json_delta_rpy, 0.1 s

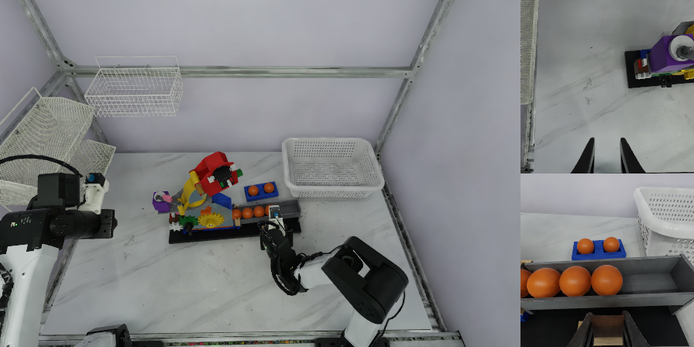R 359 -102 81, 94 7 -35, 9 -100 4, 25. L 249 324 267, 52 -1 -85, 0 -100 1, 21. Camera -120 -41 891, 65 -2 -76, -2 -100 1

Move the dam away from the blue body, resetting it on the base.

{"right": {"position": {"x": -0.3, "y": -0.3, "z": 2.5}, "grip": 0.00}, "left": {"grip": 0.22}}
